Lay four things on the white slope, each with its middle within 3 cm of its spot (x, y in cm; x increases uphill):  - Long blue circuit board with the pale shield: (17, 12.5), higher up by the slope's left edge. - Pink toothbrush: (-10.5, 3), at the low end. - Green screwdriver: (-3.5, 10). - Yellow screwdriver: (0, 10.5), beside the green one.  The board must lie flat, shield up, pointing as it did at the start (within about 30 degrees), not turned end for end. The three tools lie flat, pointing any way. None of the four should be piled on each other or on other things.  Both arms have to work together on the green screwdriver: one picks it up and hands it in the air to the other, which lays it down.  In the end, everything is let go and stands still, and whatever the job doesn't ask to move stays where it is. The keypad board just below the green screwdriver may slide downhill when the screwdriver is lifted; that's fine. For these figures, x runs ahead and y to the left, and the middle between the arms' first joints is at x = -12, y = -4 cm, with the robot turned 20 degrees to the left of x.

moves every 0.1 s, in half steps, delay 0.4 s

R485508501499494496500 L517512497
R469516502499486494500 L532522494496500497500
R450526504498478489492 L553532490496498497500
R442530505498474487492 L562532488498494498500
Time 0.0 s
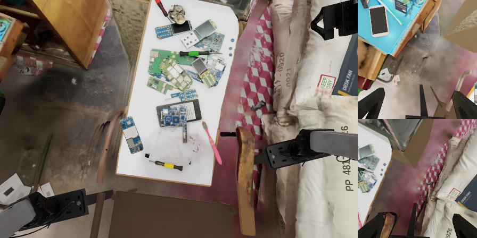C578 R594634334488588545597501525092 L379631286490586549598499521092

R448528506499476485500 L556528487500490498500
R448530506497478485494 L554532486498488498494
R446532508497476483494 L556536487496486497494
R445532510497476483500 L556538487496486497500
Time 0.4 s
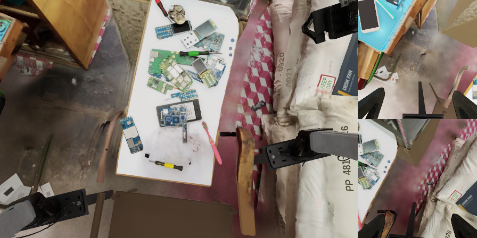C578 R588637333486589543594499534087 L386637286493589546598498518092

R445532510499474484493 L553536488498484498500
R443532509499474484493 L556536487499484496500
R444532507499474484500 L553536488499484496500
R441534509499472484494 L555536488499484496495
